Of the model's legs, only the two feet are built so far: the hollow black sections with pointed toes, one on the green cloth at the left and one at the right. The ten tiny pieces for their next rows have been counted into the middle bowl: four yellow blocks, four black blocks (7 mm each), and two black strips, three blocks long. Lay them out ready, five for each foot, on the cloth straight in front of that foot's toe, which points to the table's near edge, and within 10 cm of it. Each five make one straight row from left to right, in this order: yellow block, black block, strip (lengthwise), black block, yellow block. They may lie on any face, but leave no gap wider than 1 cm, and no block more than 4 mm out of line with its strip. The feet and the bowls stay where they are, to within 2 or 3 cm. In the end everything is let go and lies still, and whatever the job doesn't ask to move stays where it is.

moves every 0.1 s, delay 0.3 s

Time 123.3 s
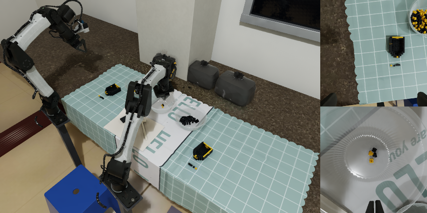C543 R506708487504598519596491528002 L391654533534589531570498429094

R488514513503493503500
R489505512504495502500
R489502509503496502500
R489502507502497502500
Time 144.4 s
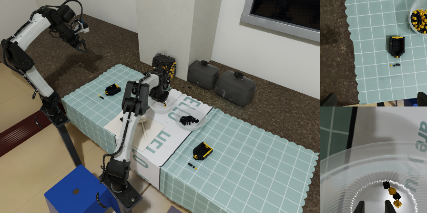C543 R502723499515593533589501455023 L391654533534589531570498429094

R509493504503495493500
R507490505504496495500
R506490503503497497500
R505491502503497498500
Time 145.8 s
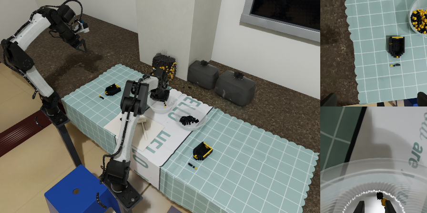C543 R505722501522589539593492465023 L391654533534589531570498429094

hold
R501499501501498499500
R503497503501498497500
R504494504501497496500
R505491505502497495500
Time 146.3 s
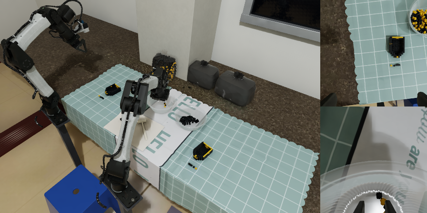C543 R505721501523589541594492466023 L391654533534589531570498429094

R506491505502497495500
R506494504501497494500
R506498503499497494500
R506503502498496494500
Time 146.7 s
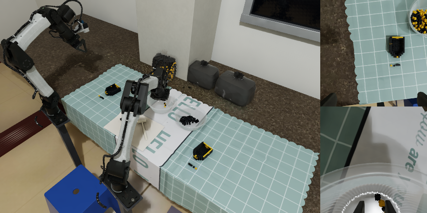C543 R506720502524588541594489468023 L391654533534589531570498429094

R505503501498497496500
R504506501498498497500
R503509501
R502511501
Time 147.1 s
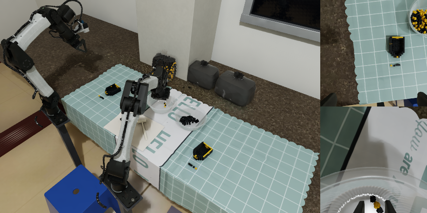C543 R507719502527587542595484472023 L391654533534589531570498429094

R501514500498500500500
R500518498496501501500
R499521496495501502500
R499522495495501502500
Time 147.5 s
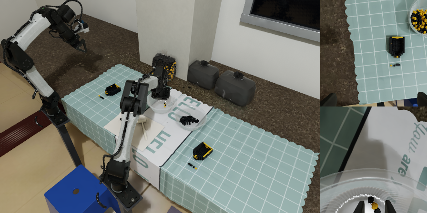C543 R508719502528586542595482473023 L391654533534589531570498429094

R499525494494501502500
R498527494494501503500
R498530493493501503500
R498532493493501503500
R498534492492501503500
R498537492492501503500
R497539491491501503500
R497539491491501503500
R497539491491501503500
R498538491491501503500
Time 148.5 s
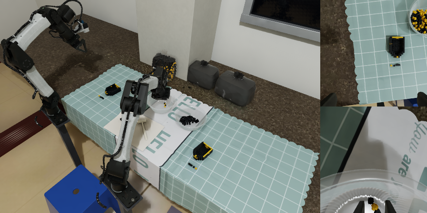C543 R508720502528586542595482473023 L391654533534589531570498429094

R498538490491501503500
R498538490491501503500
R498537490492501503500
R498538490492501503500
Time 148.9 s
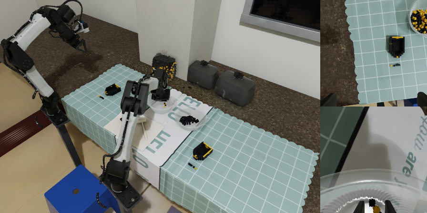C543 R508723502527588540595482474023 L391654533534589531570498429094

R497539490491501503500
R497541490491501504500
R497541489491501504500
R500500500500500500500
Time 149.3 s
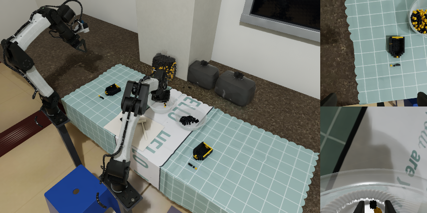C543 R508725502527588539595482474023 L391654533534589531570498429094

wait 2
R500502499
R501502499499500500477
R500502499500500500477
R500502499500500500492
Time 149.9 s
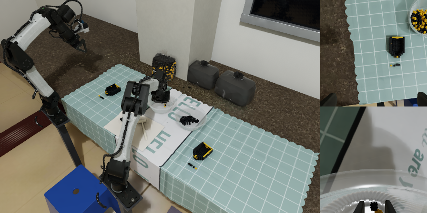C543 R508726501527588538595482474023 L391654533534589531570498429094

R500502499500500500495
R500502499499500500495
R499502499499500500495
R500502499
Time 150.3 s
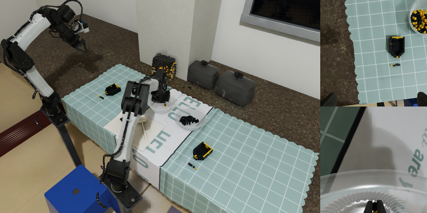C543 R508726501527588539595482474006 L391654533534589531570498429094

R500502499
R500502499
hold
R500502499
R501501499
R501502498
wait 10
R500492501501500500506
R501483503503500500500
R501462505507499498500
R502442507511498497500
R502427506514494495500
R501423502514490494500
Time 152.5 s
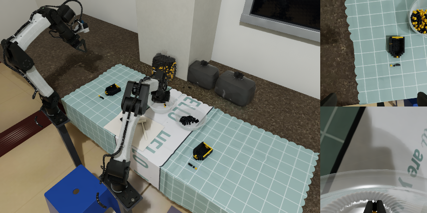C543 R508726501527588538595482474006 L391654533534589531570498429094

R489440497511487495500
R479457495508485496500
R457479494506480497500
R438491497505476498500
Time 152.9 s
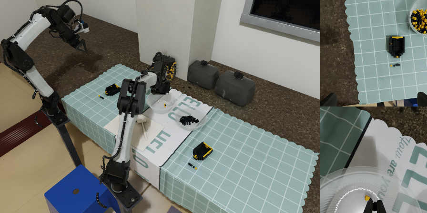C543 R508705502530582549595479477006 L391654533534589531570498429094

R421498501505471499500
R413498507507468500500
R415499509507467501500
R418500509507467502500
